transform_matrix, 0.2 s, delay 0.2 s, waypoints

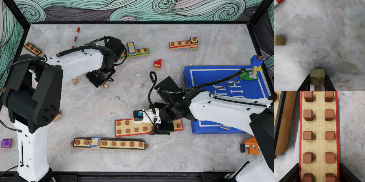R 210 -43 17, -6 49 -87, 99 11 -1, 67. L 413 174 19, 26 32 -91, 75 -66 -2, 25. Camera -3 7 717, 45 0 -89, 0 -100 0
right matrix: -0.084 0.994 -0.064 0.210 0.865 0.105 0.490 -0.043 0.494 -0.014 -0.869 0.017; gripper: 0.067
left matrix: 0.611 0.748 0.259 0.413 0.676 -0.664 0.320 0.174 0.412 -0.020 -0.911 0.019; gripper: 0.025

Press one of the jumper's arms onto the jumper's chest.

right matrix: -0.079 0.995 -0.064 0.211 0.869 0.101 0.485 -0.045 0.489 -0.018 -0.872 0.021; gripper: 0.083
left matrix: 0.609 0.751 0.254 0.413 0.679 -0.660 0.322 0.173 0.409 -0.023 -0.912 0.022; gripper: 0.042
